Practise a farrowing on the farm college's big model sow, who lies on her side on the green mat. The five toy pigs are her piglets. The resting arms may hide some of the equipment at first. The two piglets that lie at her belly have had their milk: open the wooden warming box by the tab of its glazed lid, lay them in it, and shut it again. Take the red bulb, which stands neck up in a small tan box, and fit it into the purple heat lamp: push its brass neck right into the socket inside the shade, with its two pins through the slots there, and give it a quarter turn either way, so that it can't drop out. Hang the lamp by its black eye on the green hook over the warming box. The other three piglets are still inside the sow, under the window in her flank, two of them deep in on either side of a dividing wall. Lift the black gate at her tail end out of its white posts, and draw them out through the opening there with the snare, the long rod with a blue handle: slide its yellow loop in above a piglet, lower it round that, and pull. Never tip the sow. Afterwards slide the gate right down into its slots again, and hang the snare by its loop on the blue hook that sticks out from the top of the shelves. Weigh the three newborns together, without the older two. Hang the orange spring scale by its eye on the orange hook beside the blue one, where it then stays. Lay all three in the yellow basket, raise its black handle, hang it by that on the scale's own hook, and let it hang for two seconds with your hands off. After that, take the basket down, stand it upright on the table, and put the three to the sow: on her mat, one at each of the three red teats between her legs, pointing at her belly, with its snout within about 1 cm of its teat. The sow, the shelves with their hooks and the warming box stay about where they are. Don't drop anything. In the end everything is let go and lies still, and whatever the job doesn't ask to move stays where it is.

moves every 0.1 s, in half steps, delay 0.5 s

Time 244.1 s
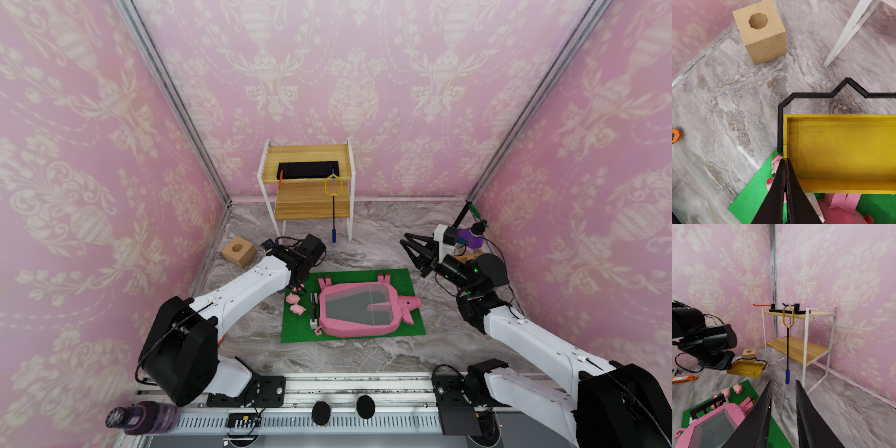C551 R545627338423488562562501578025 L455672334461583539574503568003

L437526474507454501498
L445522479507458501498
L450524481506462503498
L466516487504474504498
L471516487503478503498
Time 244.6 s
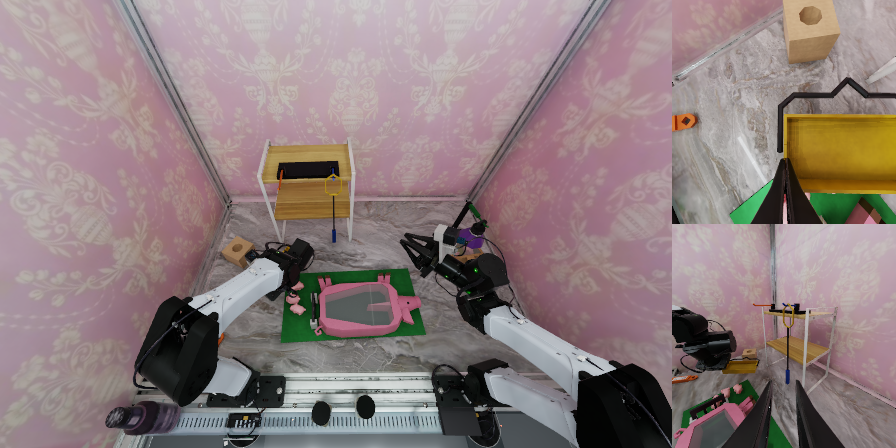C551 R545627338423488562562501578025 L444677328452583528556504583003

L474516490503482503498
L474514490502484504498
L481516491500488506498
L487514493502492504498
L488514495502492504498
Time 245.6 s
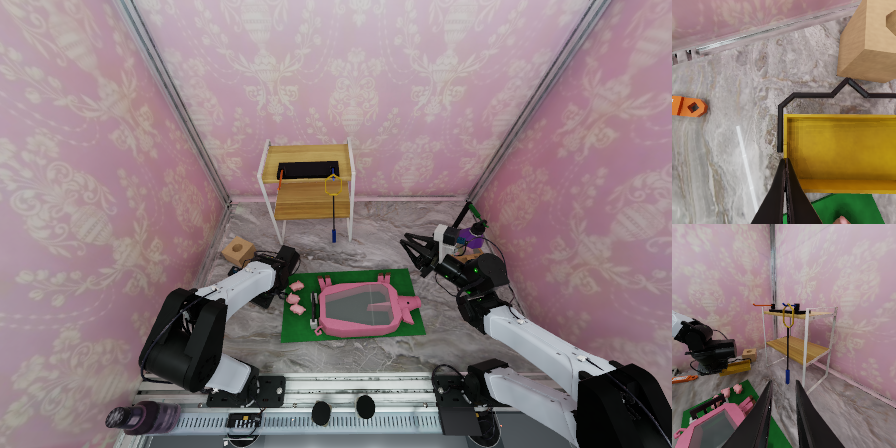C551 R545627338423488562562501578025 L433687324446583517531501595003

L490500493
L490496493
L488498492499496504498
L488498492499496504498
L488496492499496504498
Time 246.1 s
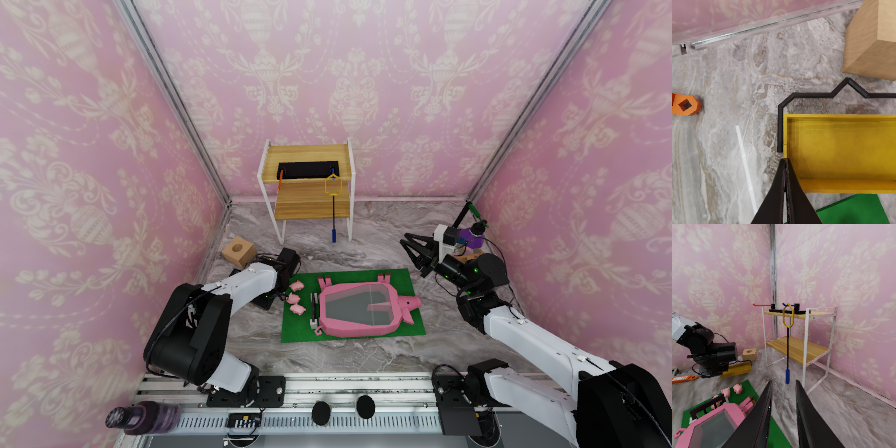C551 R545627338422488562562501578025 L433690324446583516530501595003

L488496492499496504498
L488496492499496504498
L488496492499496504498
L490496490497496506498
L490496490497496506498
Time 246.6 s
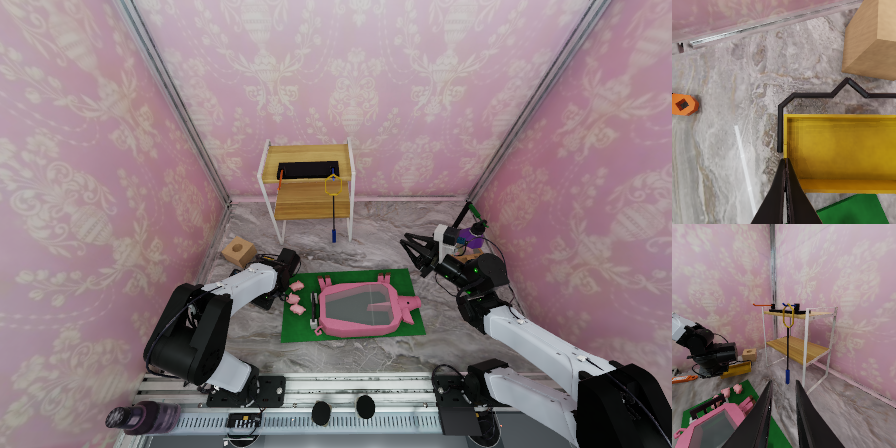C551 R545627338422488562562501578025 L433690324447583517530500595003

L488494492497496506498
L488494492497496506498
L488494492497496506498
L488494492497496506498
L488494492497496506498
L488494492497496506498
L490496490496496504498
L491496492
L496496496
L497496497
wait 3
L500506500
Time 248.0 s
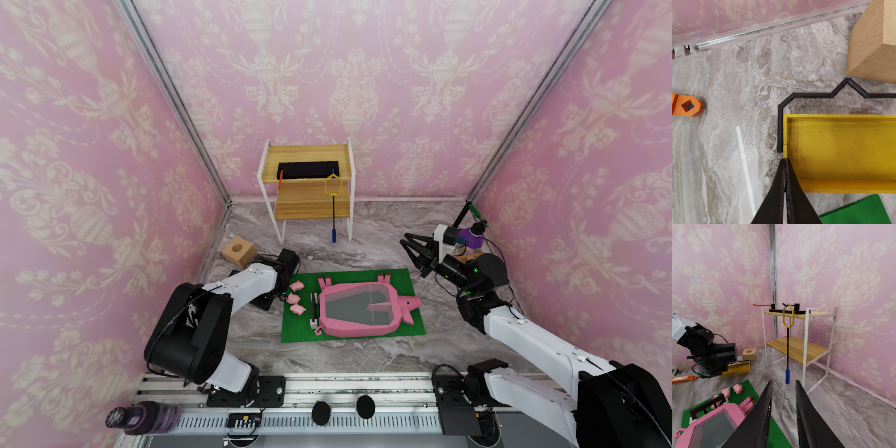C551 R545627338422488562562501578025 L432690324445582515528501596003

L501518501
L501524501499498499498
L503528503
L501526501
L503526500
L503520500
L504514501
L503508503503500497519
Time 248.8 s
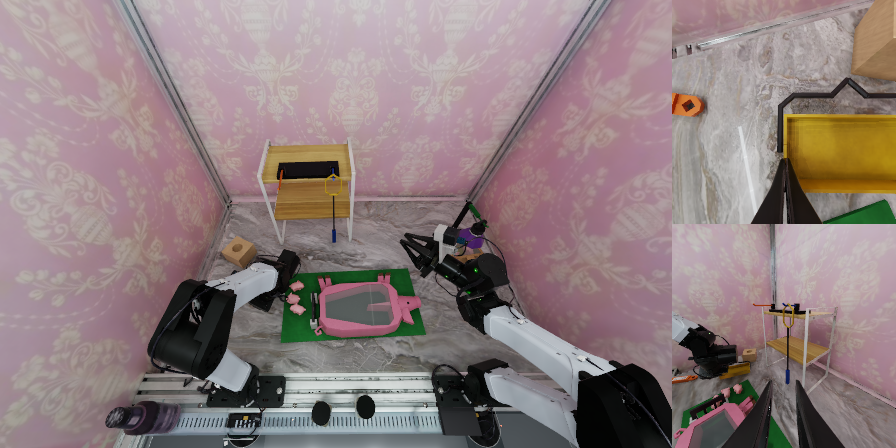C551 R545627338422488562562501578025 L432692323444582513528503596003

L504506501503500497519
L503506500500500497513
L503506497
L503506497
L503506497
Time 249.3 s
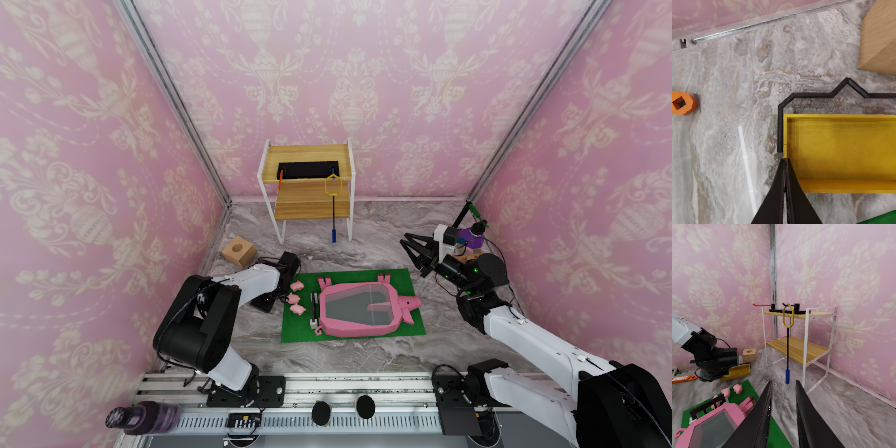C551 R545627338422488562562501578025 L432695323444582513527503596005

L503492497
L503476497
L501452496500504497500
L498430496501506496500
L490432485495520493505
L480448468488536492505
L474470454478548491508
L477486446474558490505
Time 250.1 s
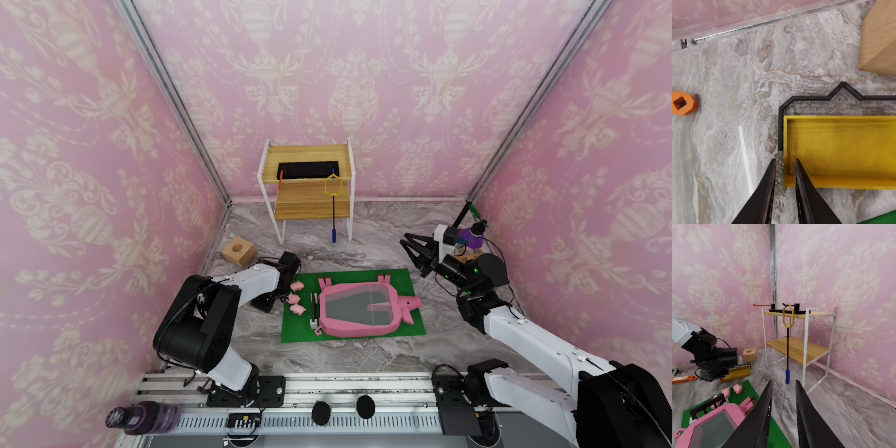C551 R545627338422488562562501578025 L432694323444582513527504596020

L481492450471562487507
L485492454473566485505
L487492458474570487507
L490494458474572487505
L490498458475574485507
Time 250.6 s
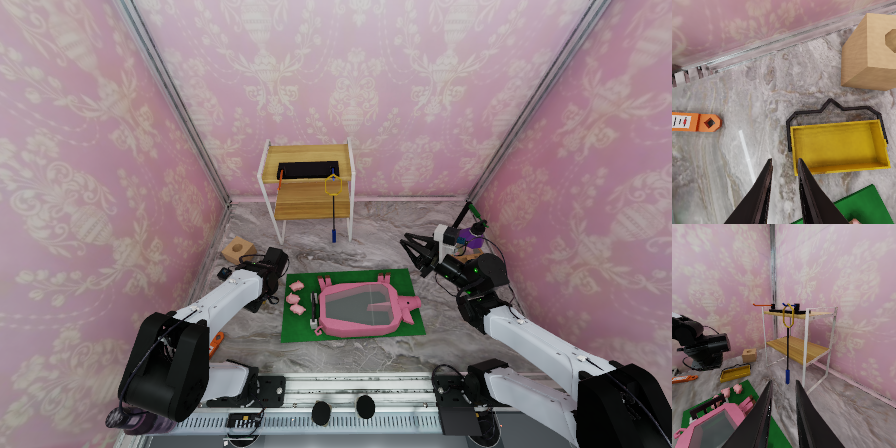C551 R545627338422488562562501578025 L427682320447583519538503593028

L493500461474574484505
L494502462477576484507
L497504465478578482505
L499506466481578482500
L500508467484580482500
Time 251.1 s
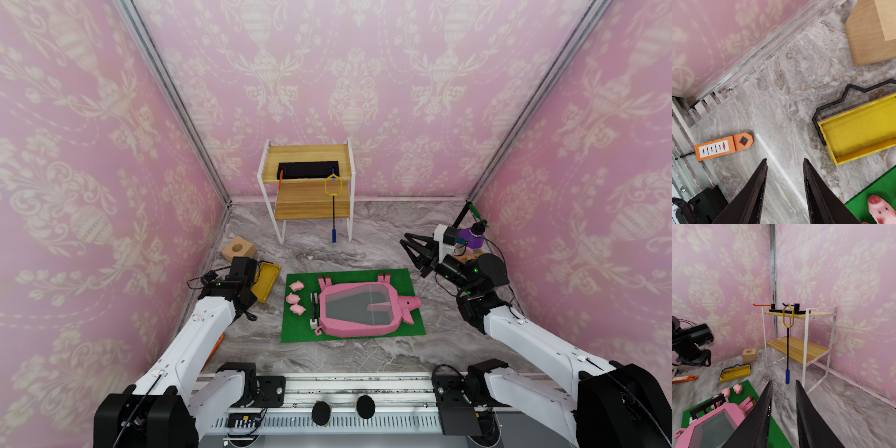C551 R545627338422488562562501578025 L419679310458588521564512576039

L500510473487582482500
L499508475489582482500
L498508479491582483500
L494508483494580483500
L491506489497578483506
